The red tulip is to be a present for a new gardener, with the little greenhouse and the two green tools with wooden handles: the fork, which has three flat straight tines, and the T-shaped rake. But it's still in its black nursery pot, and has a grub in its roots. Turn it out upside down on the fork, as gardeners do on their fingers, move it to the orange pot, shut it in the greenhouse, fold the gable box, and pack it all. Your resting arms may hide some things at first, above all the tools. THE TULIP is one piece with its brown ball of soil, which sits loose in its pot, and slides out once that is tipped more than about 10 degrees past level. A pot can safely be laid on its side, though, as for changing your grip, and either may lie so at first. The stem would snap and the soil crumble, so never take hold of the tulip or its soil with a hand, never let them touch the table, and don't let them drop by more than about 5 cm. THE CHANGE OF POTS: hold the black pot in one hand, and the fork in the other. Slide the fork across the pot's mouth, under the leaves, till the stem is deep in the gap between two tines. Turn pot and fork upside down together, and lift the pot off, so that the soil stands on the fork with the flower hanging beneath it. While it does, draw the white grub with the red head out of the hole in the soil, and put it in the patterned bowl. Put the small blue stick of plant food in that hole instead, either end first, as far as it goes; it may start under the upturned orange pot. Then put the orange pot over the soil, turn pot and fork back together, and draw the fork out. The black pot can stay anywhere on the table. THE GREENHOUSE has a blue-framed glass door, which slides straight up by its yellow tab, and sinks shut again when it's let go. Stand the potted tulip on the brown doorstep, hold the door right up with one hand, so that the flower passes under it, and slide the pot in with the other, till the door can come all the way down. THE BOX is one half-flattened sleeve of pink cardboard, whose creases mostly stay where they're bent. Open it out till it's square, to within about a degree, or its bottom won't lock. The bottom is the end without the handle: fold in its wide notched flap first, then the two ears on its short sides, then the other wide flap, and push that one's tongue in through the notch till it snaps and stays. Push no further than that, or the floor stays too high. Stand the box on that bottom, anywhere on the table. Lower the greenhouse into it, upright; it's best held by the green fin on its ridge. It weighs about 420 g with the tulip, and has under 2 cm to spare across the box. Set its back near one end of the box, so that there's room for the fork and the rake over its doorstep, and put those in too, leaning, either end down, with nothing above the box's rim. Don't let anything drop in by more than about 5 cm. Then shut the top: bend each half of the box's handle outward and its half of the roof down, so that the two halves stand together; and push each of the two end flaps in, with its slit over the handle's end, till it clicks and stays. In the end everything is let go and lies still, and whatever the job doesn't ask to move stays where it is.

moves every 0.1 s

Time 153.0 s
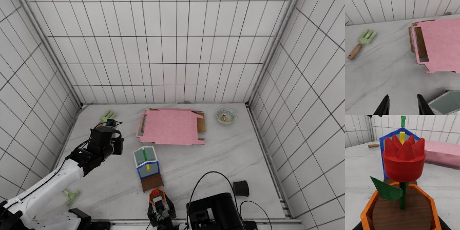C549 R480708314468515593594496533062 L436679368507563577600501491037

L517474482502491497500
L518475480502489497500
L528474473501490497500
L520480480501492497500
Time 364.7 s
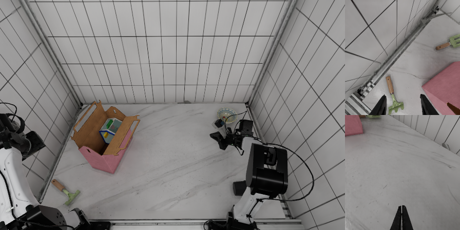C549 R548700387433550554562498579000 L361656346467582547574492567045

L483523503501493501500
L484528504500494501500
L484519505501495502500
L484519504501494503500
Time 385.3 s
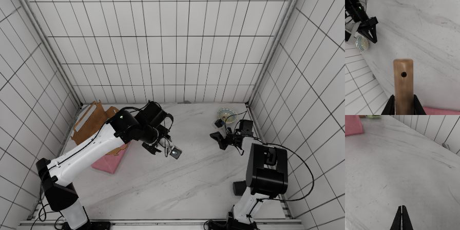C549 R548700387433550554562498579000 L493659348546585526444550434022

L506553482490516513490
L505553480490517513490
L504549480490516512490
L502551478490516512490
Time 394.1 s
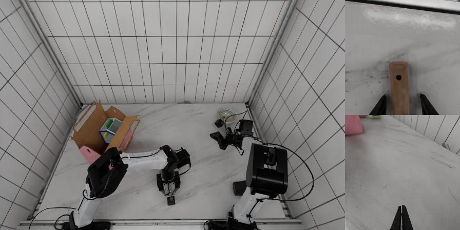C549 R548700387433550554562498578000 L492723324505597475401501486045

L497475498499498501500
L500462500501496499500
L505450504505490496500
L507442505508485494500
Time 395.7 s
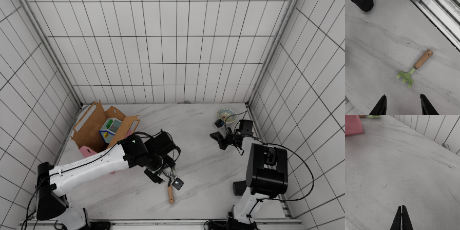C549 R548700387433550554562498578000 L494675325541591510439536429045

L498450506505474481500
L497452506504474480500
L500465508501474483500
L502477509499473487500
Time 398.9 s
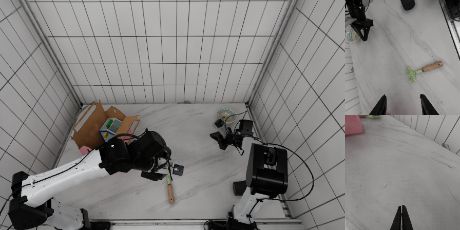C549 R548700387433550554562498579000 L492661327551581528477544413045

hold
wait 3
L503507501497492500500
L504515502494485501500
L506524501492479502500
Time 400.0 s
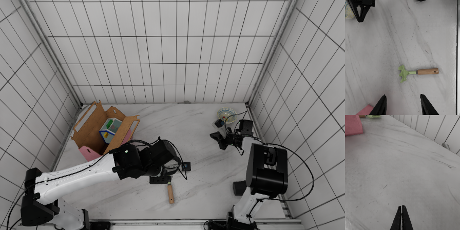C549 R548700387433550554562498579000 L495669326540585535506535407045

L501536502494470504500
L499536502495470504500
L498536502497469504500
L497536501498469503500
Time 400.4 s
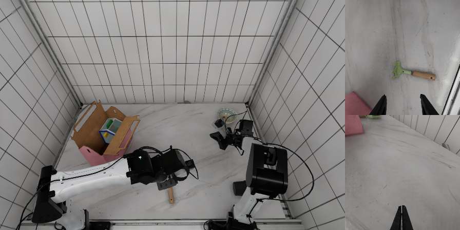C549 R548700387433550554562498579000 L497677326529587540531531410045

L496537501499469503500
L495536501501469502500
L495534501503469502500
L494534501504470501500
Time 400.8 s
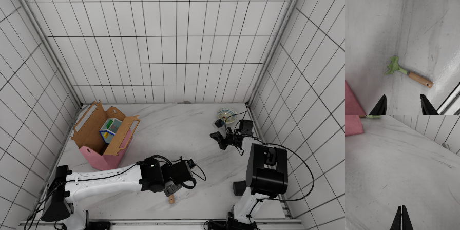C549 R548700387433550554562498578000 L497685325518587546555530422045

L493533501505470501500
L492532501507470500500
L492531501508470500500
L491531500510471499500
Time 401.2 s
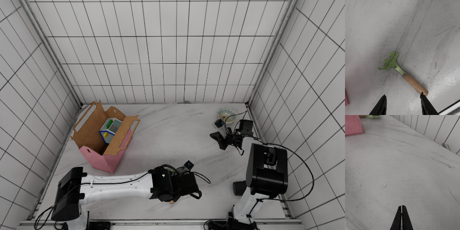C549 R548700387433550554562498579000 L498693324508584553575530441045

L489530500511471498500
L488529500512472497500
L488527501514473496500
L488526501515474496500
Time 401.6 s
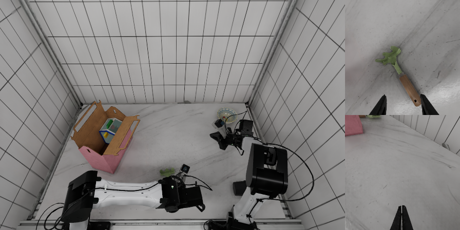C549 R548700387433550554562498578000 L498699322500579561590527465045

L488525501516474495500
L488524500517476494500
L487522500518477493500
L486520500518479493500
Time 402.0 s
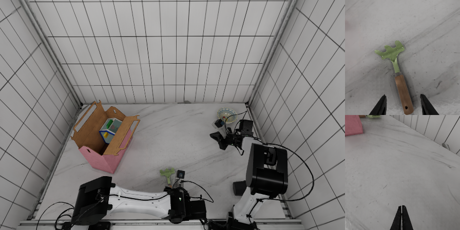C549 R548700387433550554562498579000 L498706320494572569598518489045

L486517501517482493500
L486514502516485496500
L486513502515488497500
L487512502514490498500
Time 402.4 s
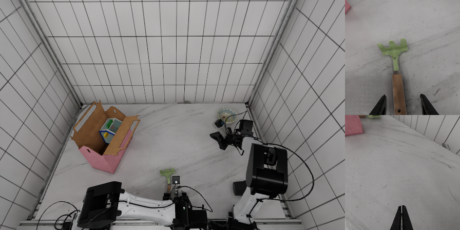C549 R548700387433550554562498579000 L498709319492565575600506506045

L487512501514491498500
L487510502512493501500
L487510502511495502500
L486509502510495503500
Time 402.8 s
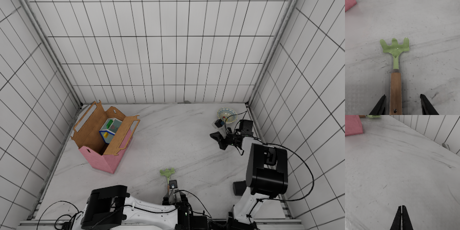C549 R548700387433550554562498579000 L498711318492561579599496514045

L486507503509497505500
L486507503507499508500
L486506503506500510500
L486505503505501511500
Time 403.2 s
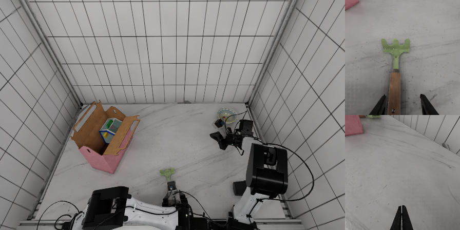C549 R548700387433550554562498579000 L498711318492559580598491516045

L486506503505501511500
L486506503505501511500
L486506503505501511500
L486506503504501512500
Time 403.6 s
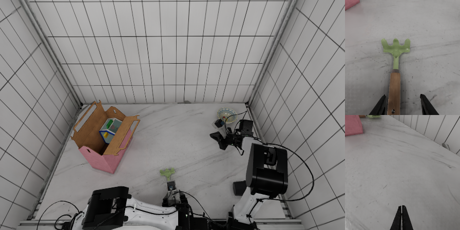C549 R548700387433550554562498579000 L498711318492559581598491517045

L486506503504502512500
L486506503504502512500
L486506503504502512500
L486506503504502512500
L486506503504501512500
L487505502504501511500
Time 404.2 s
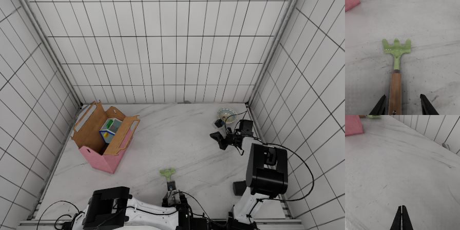C549 R548700387433550554562498579000 L497712319491558581598492517045

L488504502504501510500
L489502502503501509500
L489502502503501509500
L489503501503501509500
L489503501503501509500
L489502501503501509500
L489503502503501509500
L489503502503501509500
L489502502503501509500
L489503502503501509500
L489503502503501509500
L488507504503501509500
L487510506504500510500
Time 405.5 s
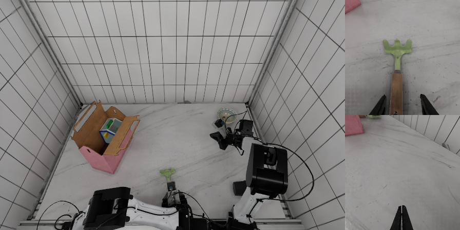C549 R548700387433550554562498578000 L497712319490557582598493516045

L485519509504500511500
L485525512504500511500
L487522510504500510500
L488520510504500509500
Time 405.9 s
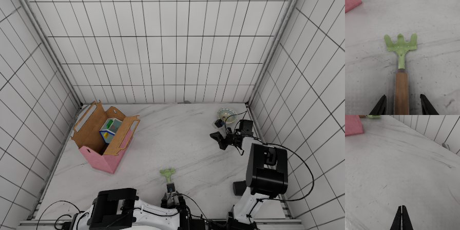C549 R548700387433550554562498578000 L495718320488556582599497517045

L490517510503500508500
L490516509503500508500
L490514509503500508500
L490513508503501508500
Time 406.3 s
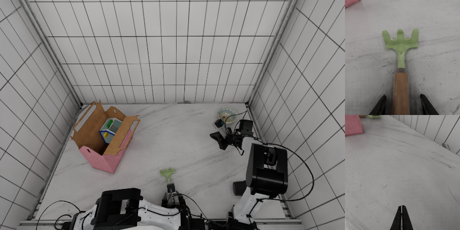C549 R548700387433550554562498578000 L495722321487555583598498517045

L490512507503501507500
L492508504502501506500
L494505502501501504500
L496502500500500504500
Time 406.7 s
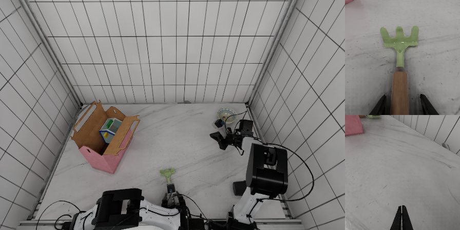C549 R548700387433550554562498578000 L495723321488555583599496517045

L495502501500500504500
L494502501500500505500
L494502501500500505500
L494502501500500505500
L494502501500500505500
L494502501500500505500
L494502500500500505500
L495501500500500504500
L496502500500500504500
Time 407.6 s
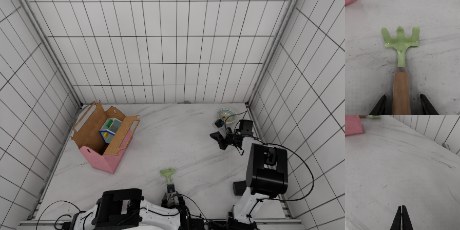C549 R548700387433550554562498578000 L495723321487555583599498517045

L497502501
L497501501
L498501501
L498501500
L498501500
L498501501
L498501501
L498501501
L498501500
L498501501
L498501501
hold
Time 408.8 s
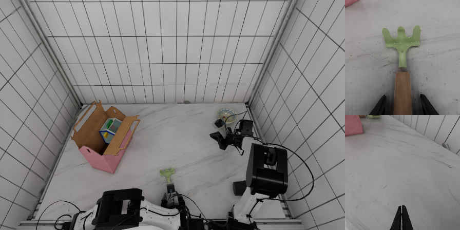C549 R548700387433550554562498578000 L494723321487555583599499517045

L499501500500500501460
L499501500500500501460
L499501501500500501474
L499501501500500501478
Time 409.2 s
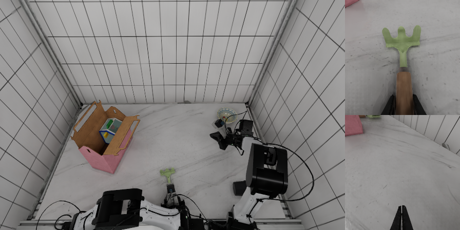C549 R548700387433550554562498578000 L494723321486555583599499517023

L499501500500500501478
L499501500500500501478
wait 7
L499496500
L499490500
L499477503499500500490
L500464505497500499490
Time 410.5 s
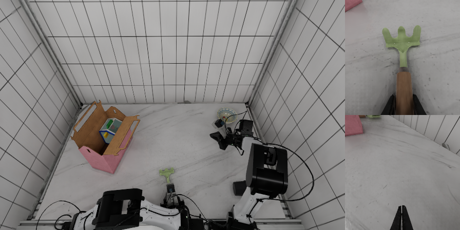C549 R548700387433550554562498578000 L493723321485554583599503517023

L501450513492499496490
L502437520488498493490
L501429528483499491490
L498429531480501491490
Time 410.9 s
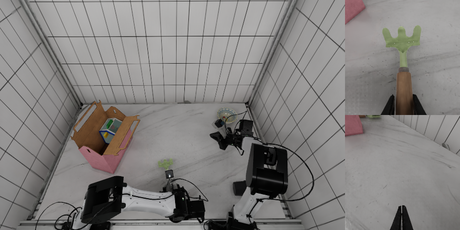C549 R548700387433550554562498578000 L493707329484564575598500521023

L492431529479505491490
L489432526480508490490
L487432520482511488490
L487430518485513486490
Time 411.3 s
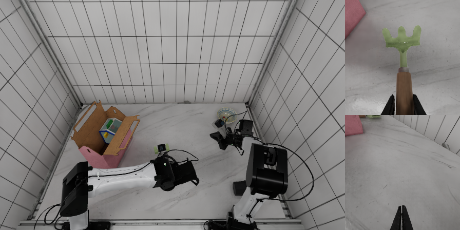C549 R548700387433550554562498578000 L488688340491578562598495520023

L485428514489516484490
L484427512492517483490
L481426507496518482490
L481424505499519481490
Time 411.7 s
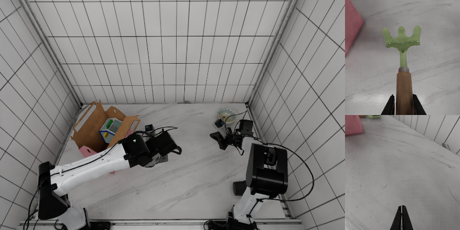C549 R548700387433550554562498578000 L480669346507584554598485510023

L479424501502520481490
L478422498505520481490
L476422493509520481490
L475422489512521481490
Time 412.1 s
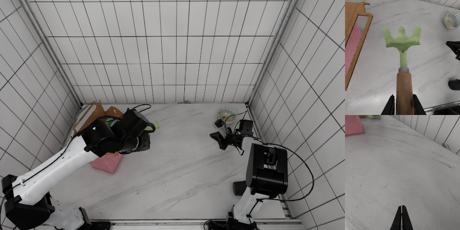C549 R548700387433550554562498578000 L469649348526581552596471497023

L474424484515521482490
L474424481517520483490
L476439482516516487490
L477453485514511491490
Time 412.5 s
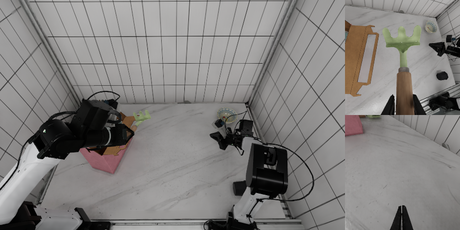C549 R548700387433550554562498578000 L458633344541572556591463482023

L480480492508502497490
L482497498503495501490
L480509503500489504490
L475517507499483507490
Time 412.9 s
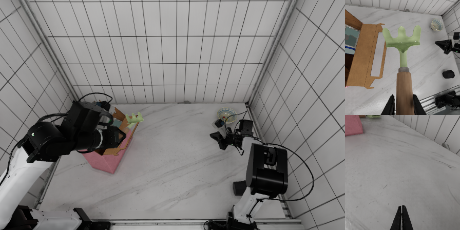C549 R548700387433550554562498578000 L451635343534576556594469486023

L471519508499480509490
L469519509500478509490
L468517508501478510490
L467517508502478511490
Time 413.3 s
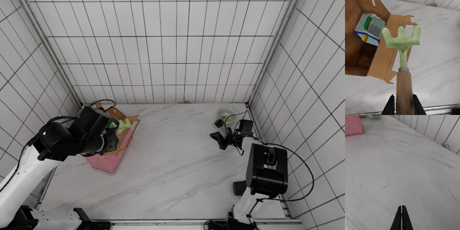C549 R548700387433550554562498578000 L442644343511583555598484506023

L466515507503478512490
L465513506504478513490
L474506505506484509490
L477504505505487506490
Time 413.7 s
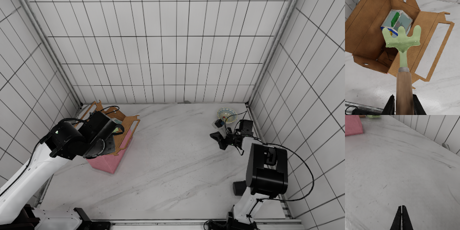C549 R548700387433550554562498578000 L433650344488584553597499522023

L479503505504489504490
L479503505502490503490
L485500504503492501490
L489501504501495499490
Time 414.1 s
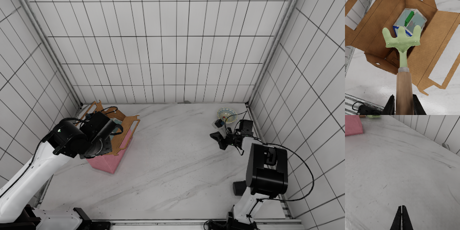C549 R548700387433550554562498578000 L427652344480584550595505530023

L492502504500496498490
L492504505498497497490
L495505503497499496490
L498504503498501495490
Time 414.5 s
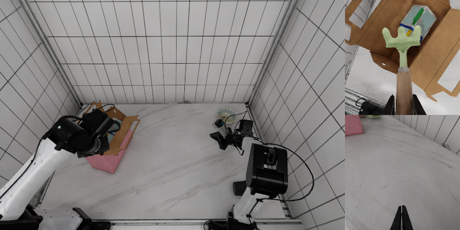C549 R548700387433550554562498578000 L423654345476586545593508535023

L499503502497501494490
L499504502497502493490
L501503502498502494490
L504500502500502494490
